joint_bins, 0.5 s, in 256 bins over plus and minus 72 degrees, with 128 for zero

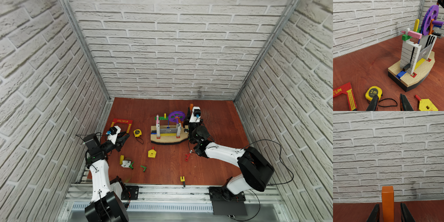R joints 43 89 44 58 41 -7, 391 -98 301, 99 2 17, 2 -100 -3, 28. L joints 32 52 29 -13 68 34, 267 286 210, 75 -63 -22, -64 -77 0, 28. Camera -107 56 915, 62 -1 -79, 1 -100 2

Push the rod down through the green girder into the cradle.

128 128 128 128 128 128 46 128 128 128 128 128 128 77
